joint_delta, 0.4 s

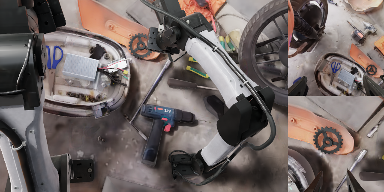R joints 24 110 94 -61 4 31, 387 -69 124, 25 4 -97, -11 -99 -7, 37. L joints 4 89 134 -90 -6 -12, 318 272 425, 69 17 -70, 30 -95 7, 91. Camera 48 154 884, 21 -22 -95, -5 -98 21

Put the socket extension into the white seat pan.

R411504473530505626499 L500500500500500500501
